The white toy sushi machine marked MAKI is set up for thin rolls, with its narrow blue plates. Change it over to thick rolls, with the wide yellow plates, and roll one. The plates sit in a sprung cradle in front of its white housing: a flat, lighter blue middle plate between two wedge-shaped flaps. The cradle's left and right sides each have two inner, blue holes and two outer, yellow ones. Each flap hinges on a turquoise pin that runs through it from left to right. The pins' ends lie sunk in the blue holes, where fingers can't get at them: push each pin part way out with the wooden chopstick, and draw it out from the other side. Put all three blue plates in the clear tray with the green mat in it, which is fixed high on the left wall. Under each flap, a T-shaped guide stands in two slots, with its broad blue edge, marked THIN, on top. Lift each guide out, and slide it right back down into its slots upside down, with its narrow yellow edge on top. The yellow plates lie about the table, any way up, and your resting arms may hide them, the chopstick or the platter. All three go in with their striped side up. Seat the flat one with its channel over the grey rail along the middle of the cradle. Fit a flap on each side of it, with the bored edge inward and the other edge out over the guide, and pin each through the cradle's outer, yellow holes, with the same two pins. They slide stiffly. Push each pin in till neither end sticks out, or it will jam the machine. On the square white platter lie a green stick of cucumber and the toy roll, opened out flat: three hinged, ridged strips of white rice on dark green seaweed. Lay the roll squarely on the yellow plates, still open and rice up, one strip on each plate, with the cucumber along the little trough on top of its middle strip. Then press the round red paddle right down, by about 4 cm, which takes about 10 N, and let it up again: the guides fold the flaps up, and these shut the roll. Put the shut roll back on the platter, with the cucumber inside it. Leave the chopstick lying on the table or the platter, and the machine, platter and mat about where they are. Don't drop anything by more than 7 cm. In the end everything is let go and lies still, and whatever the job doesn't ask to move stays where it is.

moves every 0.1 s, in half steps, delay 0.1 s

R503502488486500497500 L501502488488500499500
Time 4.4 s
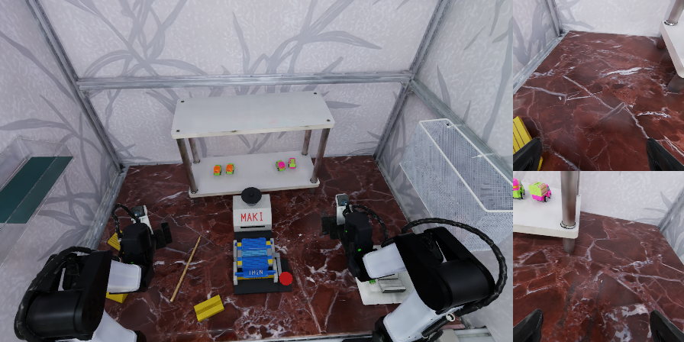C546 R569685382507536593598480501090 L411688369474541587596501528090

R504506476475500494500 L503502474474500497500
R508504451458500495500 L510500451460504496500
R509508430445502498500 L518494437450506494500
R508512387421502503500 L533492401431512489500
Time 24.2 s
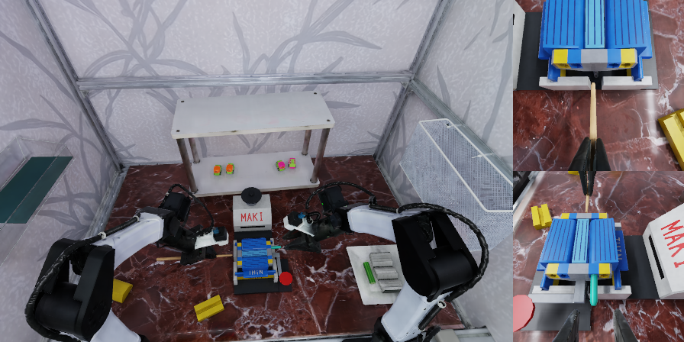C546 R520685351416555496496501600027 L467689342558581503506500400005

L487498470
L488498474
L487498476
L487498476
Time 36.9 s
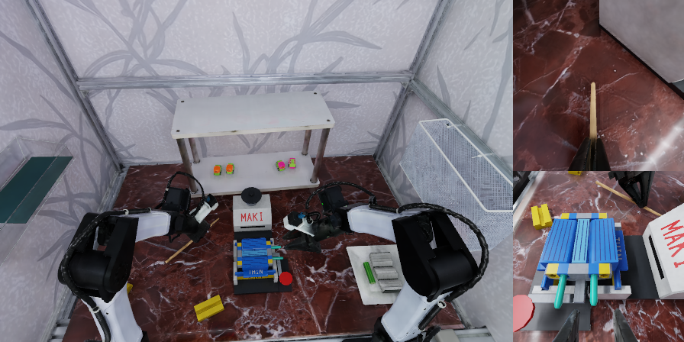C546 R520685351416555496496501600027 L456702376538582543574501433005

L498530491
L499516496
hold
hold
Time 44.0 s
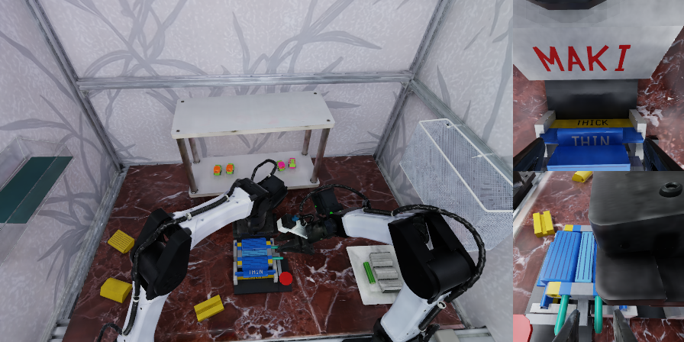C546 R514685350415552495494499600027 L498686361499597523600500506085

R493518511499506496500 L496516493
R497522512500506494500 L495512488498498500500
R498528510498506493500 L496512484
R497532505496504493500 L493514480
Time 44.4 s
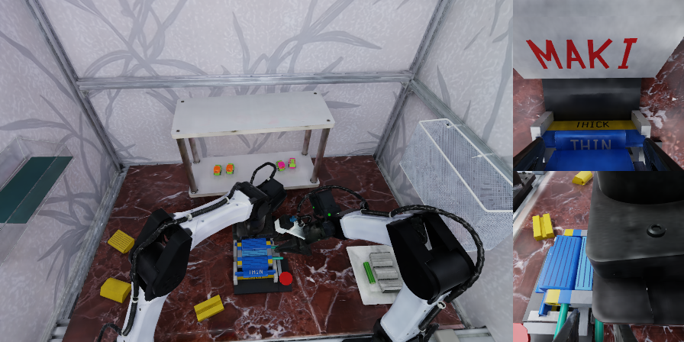C546 R512685349414551496494498600027 L498688360499597523600499506085

R499532506496504491500 L492512482
R502530509496506491500 L493508488
R504526509498506493500 L495506495
R504524509498506493500 L495508495
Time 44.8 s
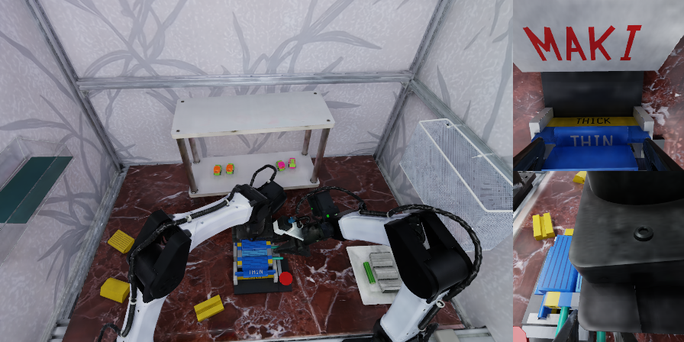C546 R511686349414551495493499600027 L498689359499597523600499506085

R504524509498506493500 L494508492
R503524511498506493500 L493508494
R504520509498504493500 L493506494
R503514505 L497504497
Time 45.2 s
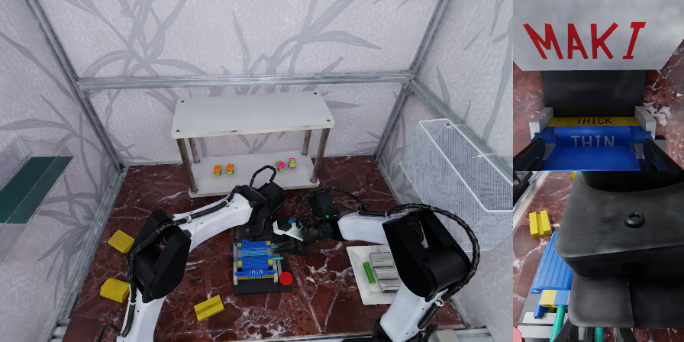C546 R511687349415553496495499600027 L497690358499597523600500507085

R501504504
hold
hold
R500498502500500500473 L500500500498500501483
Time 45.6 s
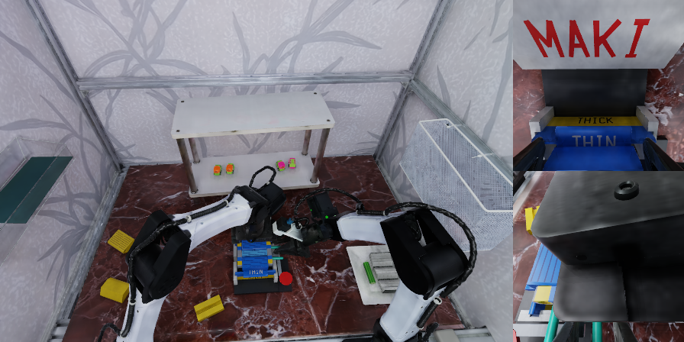C546 R512689350416554496496500600027 L497690358499597523600500507085

R500498502500500500473 L500500498498500501483
R500498502500500500490 L500500498498500501490
R500498502500500502494 L500500500498500501493
R500498502500500502494 L500500498498500501493
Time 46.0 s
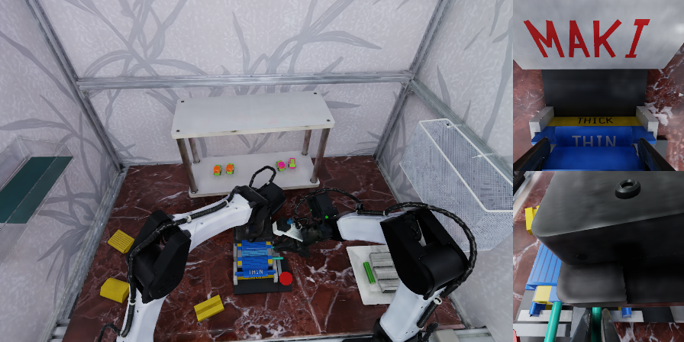C546 R512689350416554496496500600007 L497690358499597523600500507076

R500498502500500500494 L500500498498500501493
hold
hold
hold
hold
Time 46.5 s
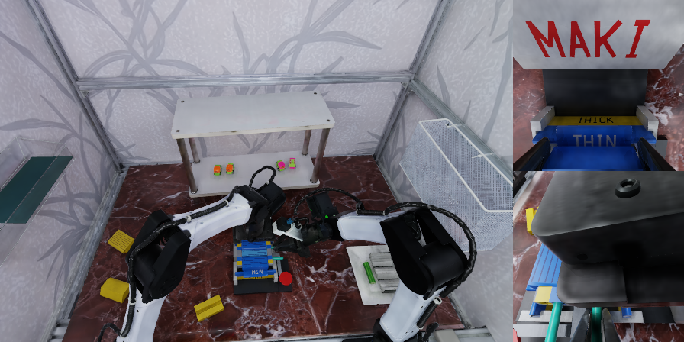C546 R512689350416554496495500600007 L497690358498597522600500507076

R522502495500498500494
R546504491500494498494
R561504487500494498494
R572504485
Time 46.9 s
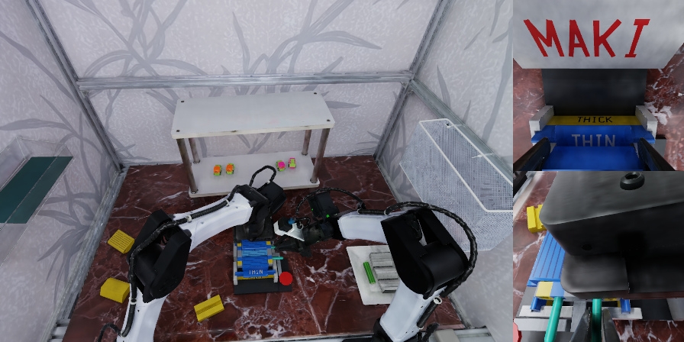C546 R513689350416554496495499600007 L497690358499598522600500508076

R555504485
R547502485
R543502486
R545502487
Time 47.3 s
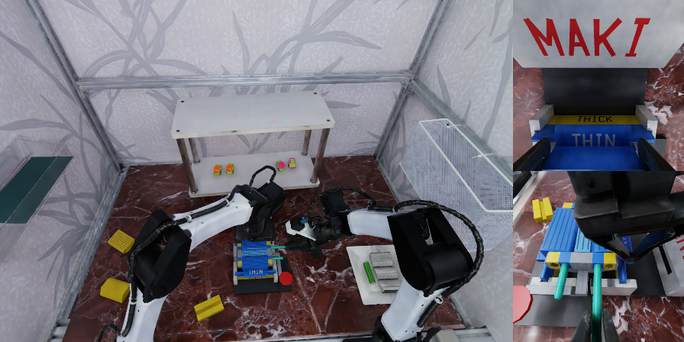C546 R521689350416553495494500600007 L497690358499598521600500508076

R538500487
R530500489
R523500491498498500494
R520498493
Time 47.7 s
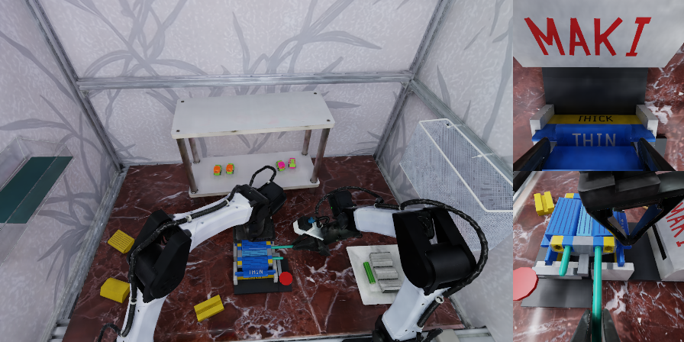C546 R527689351416554496494499600007 L497689358498598521600500508076

R520500495498500501494
R519500497
R514500493
R509500490
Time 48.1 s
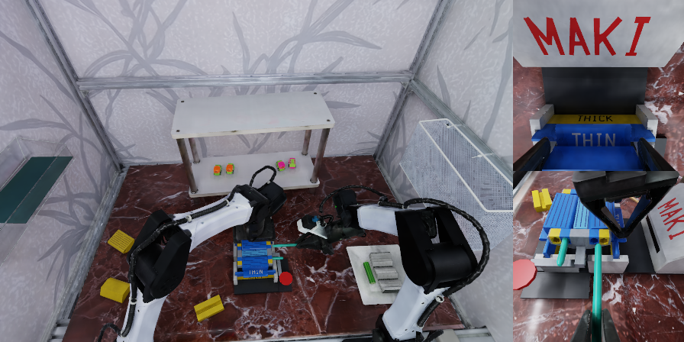C546 R530689352416555497496498600007 L497689358498598521600500508076

R503498486
R501498488
R503498488
R502498490
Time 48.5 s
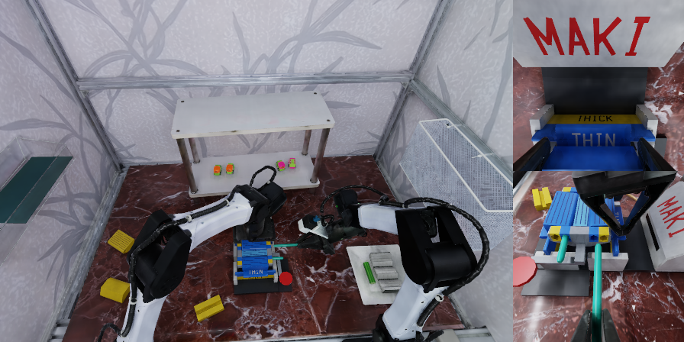C546 R530689352417555497495499600007 L497689358498598521600500507076

R501498490
R500498494
R498496493
R497496495
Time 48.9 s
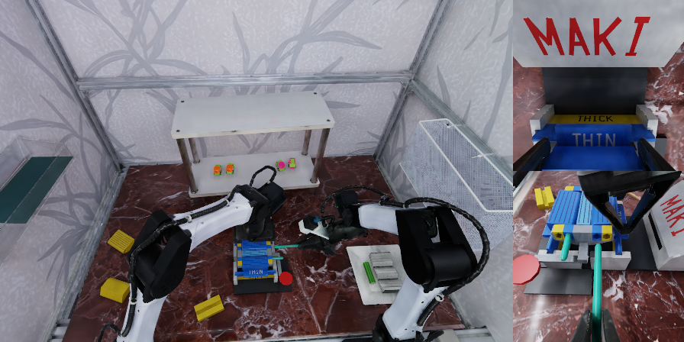C546 R531689351417555496495499600007 L497689358498598521600500507076

R499498498
hold
hold
hold
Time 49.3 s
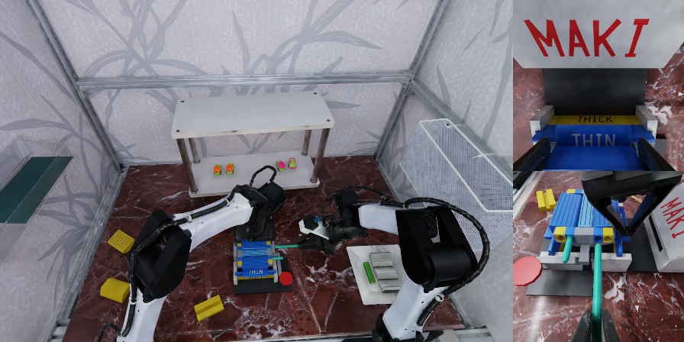C546 R531689351416554496494499600007 L497689358498598522600500507076

hold
hold
R517516506502498500494 L492488498497500503490
R531530514502496499494 L486474498495500505490
R547544533 L486444498495500505490
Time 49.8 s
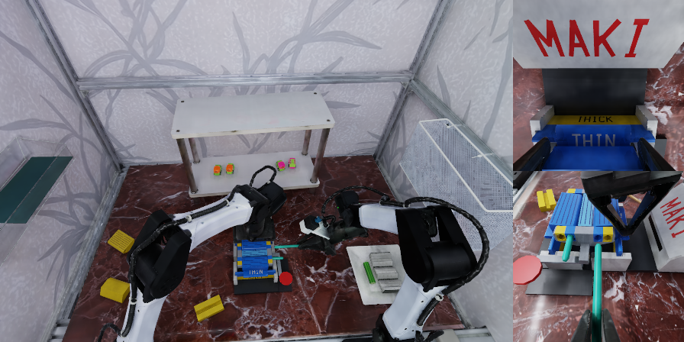C546 R532690352416554495494500600007 L497689358498598521600500507076

R552546546505496497494 L491420502
R540544539503496497494 L486414505502498500490
R527542523501498496494 L479420509506494500490
R513538507 L443424504512488503504
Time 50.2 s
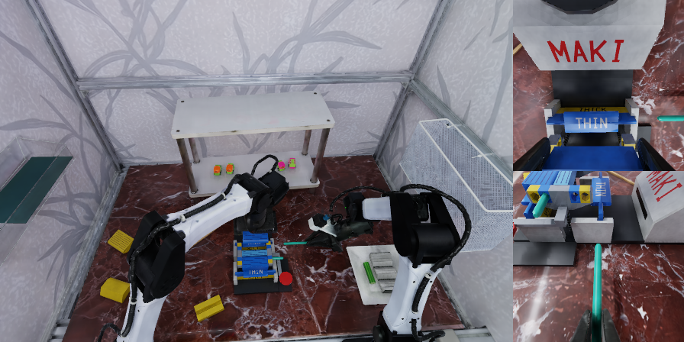C546 R539697358416554496496500600007 L498680359499597523600500506076

R505534503 L416406507520482503500
R503532503 L382376509531476502490
R501532502 L360360506535470501490
R501524502 L353360504537468501490
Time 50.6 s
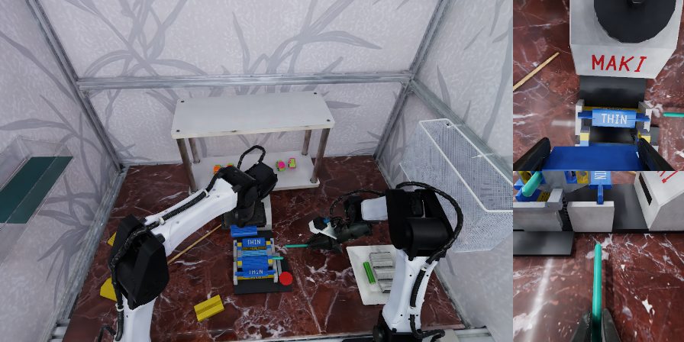C546 R540702359416553495495501600007 L487668360495595531599500514076

R500518498 L353368502536468503490
R501514496 L355376500534470504490
R501512496 L356380499534472504490
R501510494 L356382499533472506504
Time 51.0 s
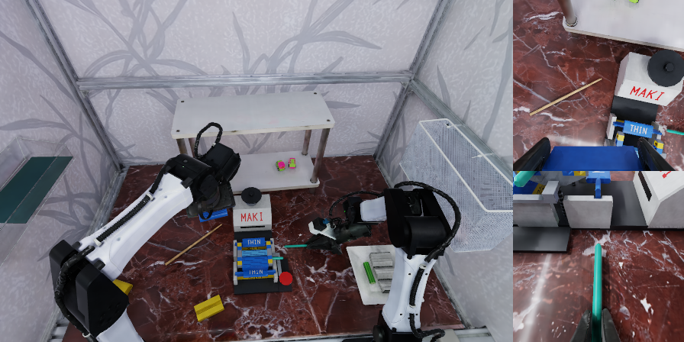C546 R540704360416554496495500600007 L465648362490588547595495529075

R501510494 L356380497533474506500
R503510495 L358378497535474507490
R503508497 L361370502538476505490
R502508499 L363358502542476505490
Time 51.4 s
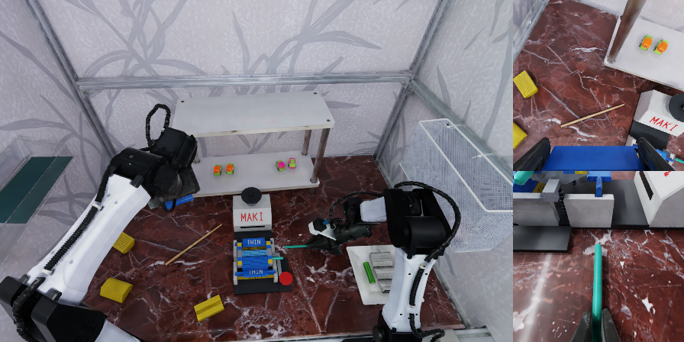C546 R541704359416554496495500600007 L442633363480580557590492543076

R502504499 L365352503543476503490
L368354501545476503490
L374356501543476503504
L375368495541476500500
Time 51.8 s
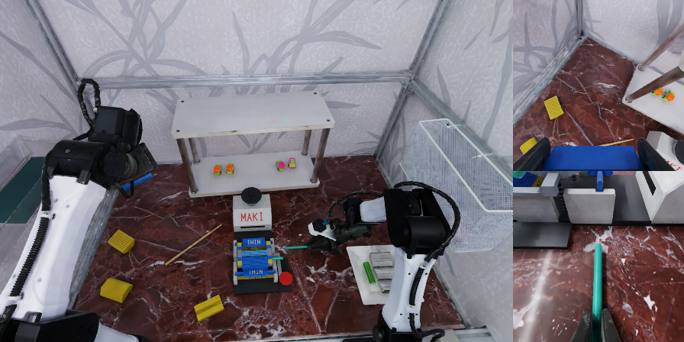C546 R541705359417555496495500600007 L419614364467568565581486557076

L375372495541476500490
L373402488532472502490
L372424486526470503490
L377446473520468503490
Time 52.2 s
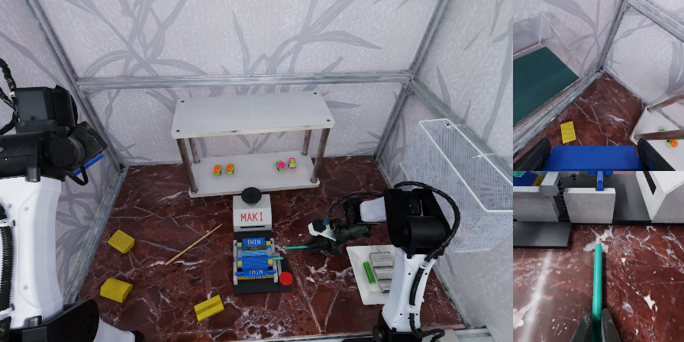C546 R541705359417555496495500600007 L395598360452557567568477569076

L378454461518468502490
L390460447516468504490
L397462441515468506490
L420470449514474503490
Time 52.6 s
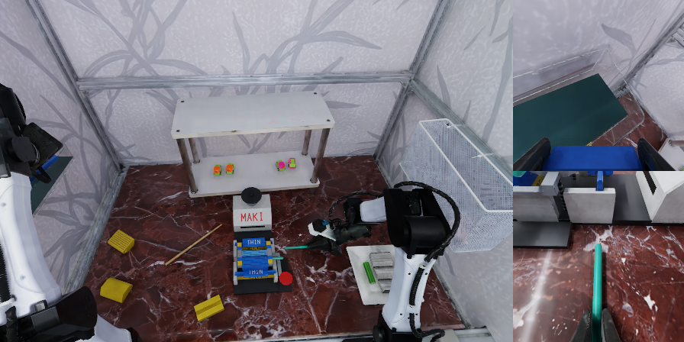C546 R541705359417555496495500600007 L374596352438556555551475582075

L435476455512480503504
L461500474505488495500
L479522484499494487490
L494542499494500482490
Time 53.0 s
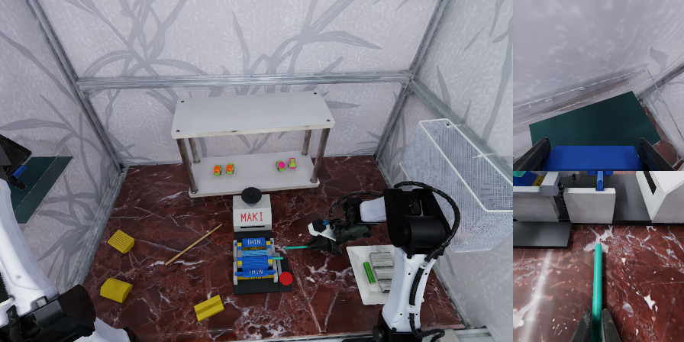C546 R541705359417555496495500600007 L363597343431557545539475589076

L499554506493502478490
L499550506495502480490
L500544508499502481490
L500534506500500484504
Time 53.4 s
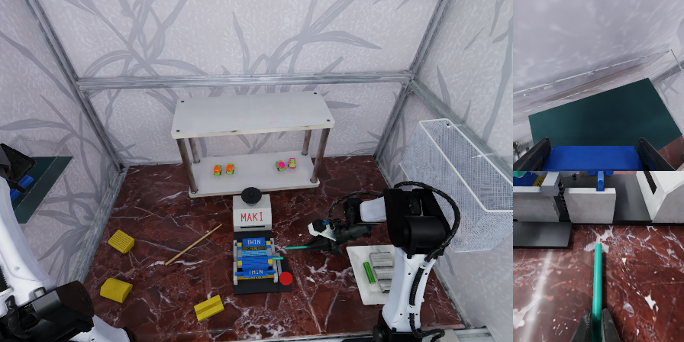C546 R541705359417555495495500600007 L363606343437567540536479591075

L500528506502500486500
L500516508504500491490
L499506506506500493490
L498498508507500496490
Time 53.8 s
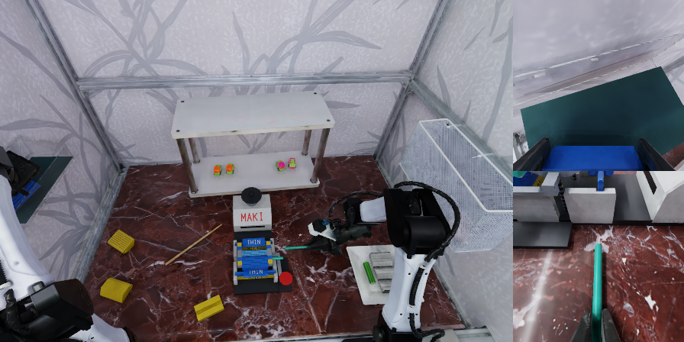C546 R541705359417555495495500600007 L364611343442572538535481591076

L496494507509500498490
L496490507511500499504
L497488505511498499500
L499488506508498500490
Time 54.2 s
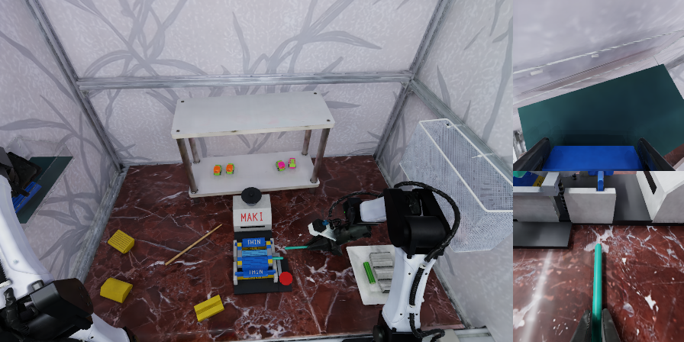C546 R541705359417555495495500600007 L364612343443573538535480592076

L499488506508500500490
L499488506508500502490
L499490506506500501490
L499490506
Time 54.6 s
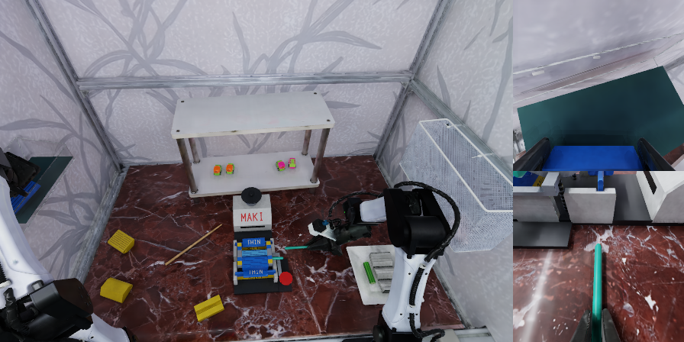C546 R541705359417555495495500600007 L363612343443573538534478591076

L500492502503500503504
L500492502501500502490
L500494502501500502493
L500494498500500502493
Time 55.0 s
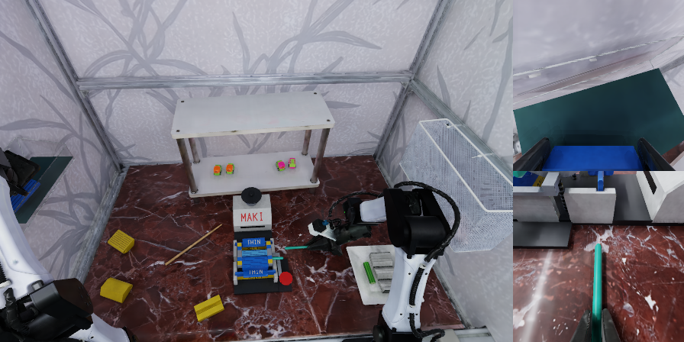C546 R541705359417555495495500600007 L363611344443572540534476591075

L499496498500500502493
hold
hold
hold
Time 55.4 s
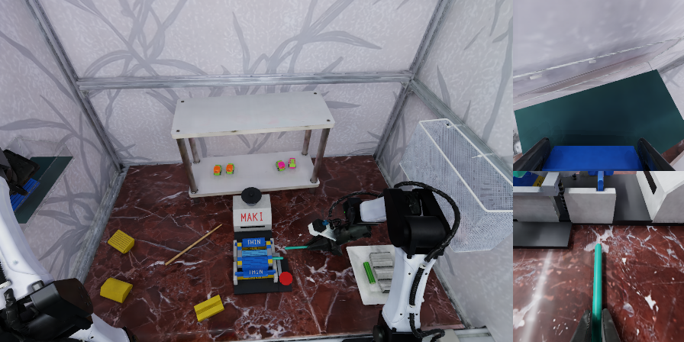C546 R541705359417555495495500600007 L363610344443572540534476591076

R500500500500500500520 L500500498500500502514
R500500500500500500520 L500500498500500502510
R500500500500500500515 L500500498498500501506
L501504496
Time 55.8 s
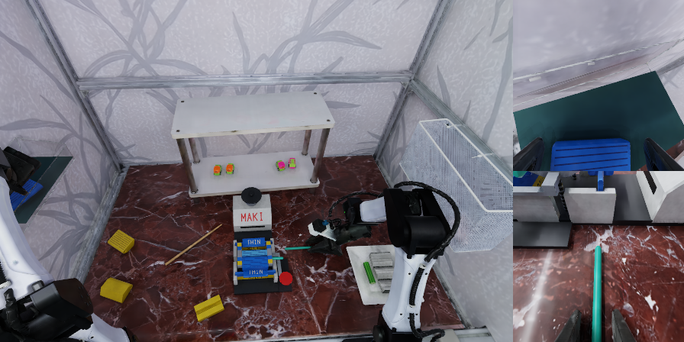C546 R541705359417555495495500600025 L363610344443571541534476591086

L501504494
L501504496
L503504497
L503504497
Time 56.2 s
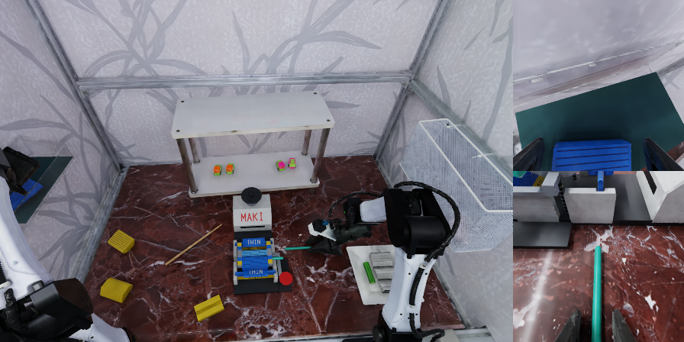C546 R541705359417555495495500600025 L363610344442571540534476591086

R499476496496500501500 L501476496504500507500
R500450492494500500500 L500448498511500515500
R493428494 L505426503515502520500
R489410501502504500500 L513412507518504525500
R468420498506508501500 L531434524515512520500
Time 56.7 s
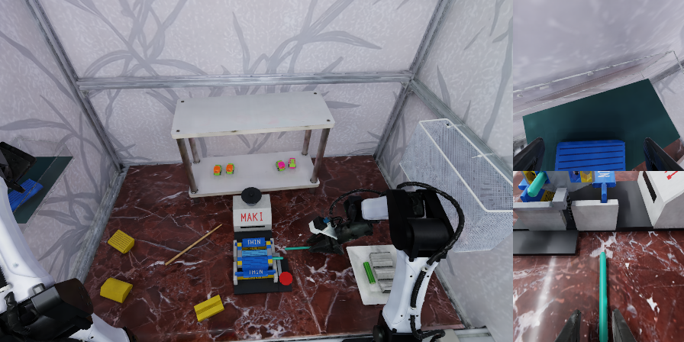C546 R541700358417555494495503600025 L363604344438566543536475590086

R447436489503510503500 L544458538511518513500
R421452463501508504500 L577476563508532508500
R407456452500508506500 L601484581507540504500
R413458451502506507500 L631486587507548504500
